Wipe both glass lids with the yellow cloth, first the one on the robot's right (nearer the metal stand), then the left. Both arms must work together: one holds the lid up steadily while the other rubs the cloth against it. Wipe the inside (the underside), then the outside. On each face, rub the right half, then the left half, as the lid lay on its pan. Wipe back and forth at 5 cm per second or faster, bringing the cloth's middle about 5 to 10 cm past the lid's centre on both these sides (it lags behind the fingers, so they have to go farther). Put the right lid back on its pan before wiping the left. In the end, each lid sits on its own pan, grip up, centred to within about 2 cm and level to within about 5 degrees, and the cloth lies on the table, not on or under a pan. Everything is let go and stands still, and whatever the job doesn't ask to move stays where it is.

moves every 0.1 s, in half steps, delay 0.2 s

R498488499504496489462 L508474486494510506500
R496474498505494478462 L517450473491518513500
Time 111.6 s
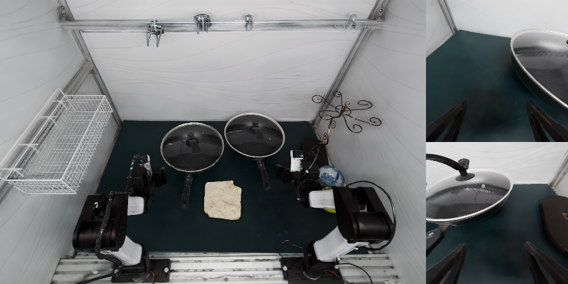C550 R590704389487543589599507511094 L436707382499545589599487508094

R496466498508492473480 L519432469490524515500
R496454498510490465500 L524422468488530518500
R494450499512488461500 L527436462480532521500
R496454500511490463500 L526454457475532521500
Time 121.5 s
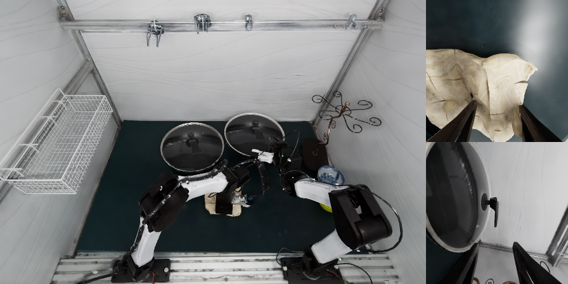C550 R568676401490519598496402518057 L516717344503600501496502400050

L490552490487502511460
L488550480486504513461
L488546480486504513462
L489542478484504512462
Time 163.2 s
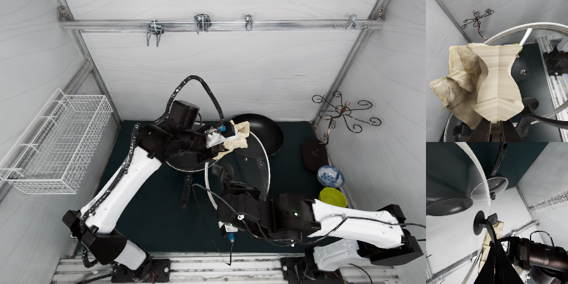C550 R510637326463546580411459482005 L513636355579557524514521403009

L521470532480494496492
L543450512473488499492
L554454480465484501492
L520506463459484500492
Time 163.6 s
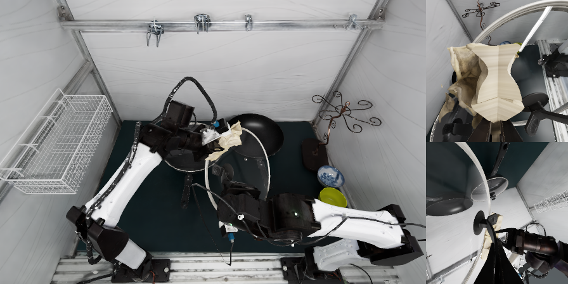C550 R510637326463547580410459482005 L514633361580555523519514403009

L481546472460482494492
L448584490460480490492
L455574494467486493492
R503496504 L465566497472486489492
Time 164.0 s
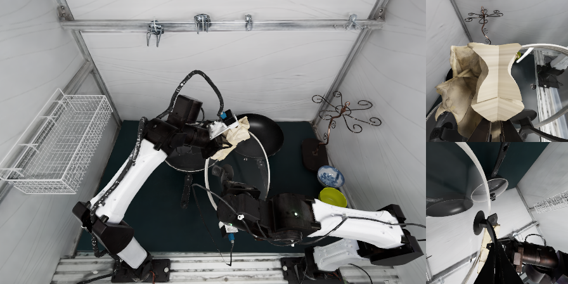C550 R510638326462548579411459482005 L515635356581554521526499403009

R503496504 L470562497477488483492
R501496503 L457580490474484481492
R501494503 L466566495477486488492
R500494504 L476558489478486486492
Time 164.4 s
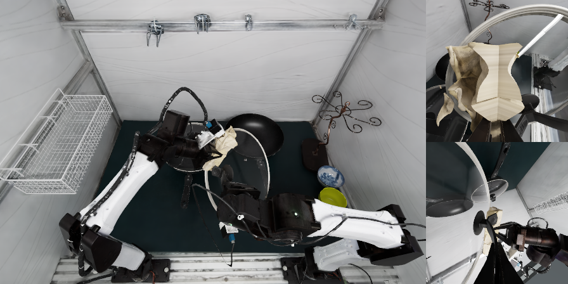C550 R510638326462548579410460481005 L509644355584551521531487406009

R500494504 L480558482479486484492
R500494504 L470578472474482481492
R499494502 L477562479477486488492
R499496502 L485556474478486486492
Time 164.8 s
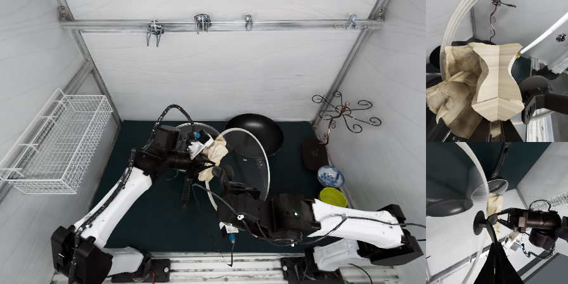C550 R510638326462548579410460481005 L503656352586545523538475411009

L489550469480486482492
L485568453477482480492
L490550467478486486492
L502530462475482484492
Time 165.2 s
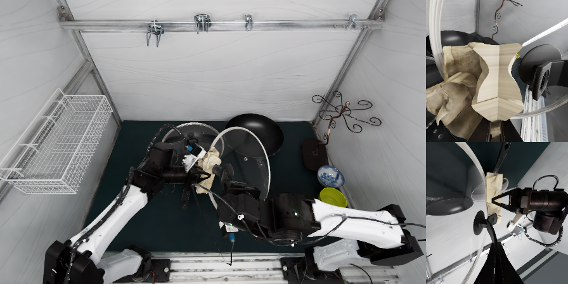C550 R510637327463547580410460482005 L501664347587542526541466416009

L512518457471476482492
R499504497 L513484493481488494492
R499504497 L510444549494502506492
R499504497 L514404596510512519492
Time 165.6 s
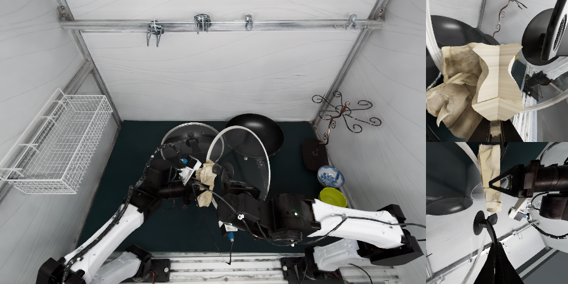C550 R510637327463546581410459482005 L501670337589537528544452424009

R499506497 L519400599518522526492
R495510493492496498496 L530402571525528534492
R490514485489492499496 L536396551529532534492
R490512485491492500496 L548402529527532538492
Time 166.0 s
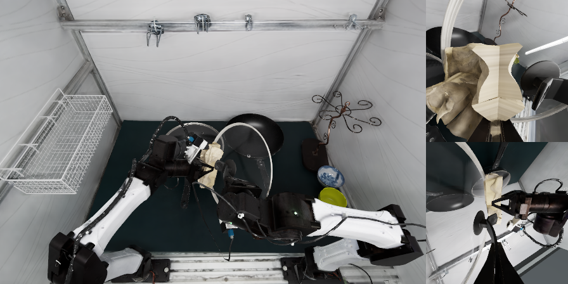C550 R512635329466543584410460484005 L505655354587542526544458420009

R494510490492494498496 L558418511523530542492
R498508495 L526480507497514530492
R501504498 L488532514474496518492
L455590496459484508492
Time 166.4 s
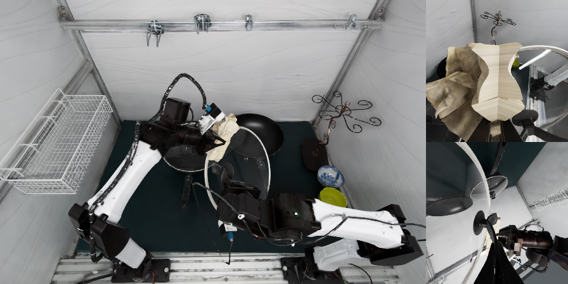C550 R510637327462546580411458482005 L515632362586547522534480408009

R504496505 L451602480458480498492
R505492507504504500496 L457596458465480490492
R504482509510504503496 L472550464477486488492
R505478512511506506496 L481538464482486483492
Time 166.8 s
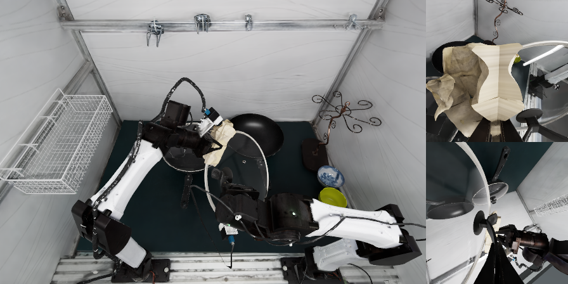C550 R510640325462551577410461482005 L509645361583553520542467415009

R505478512511506506496 L485544465481486481492
R506482510509506505496 L477564454477482480492
R506482510507504504496 L485550465479486484492
R505486507505504503496 L491546463479484484492
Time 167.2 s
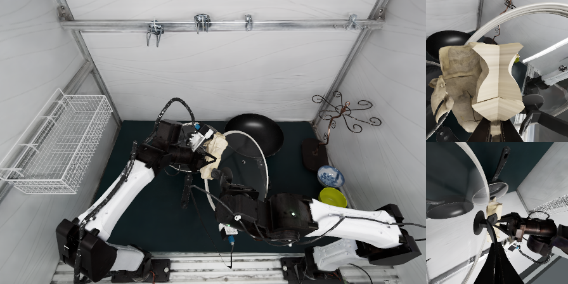C550 R510639326463550578410461482005 L505653353585547523545457421009

R503490504 L495544459480482482492
R503494499 L492560443476480482492
L495540459482484488492
L506528460483480486492
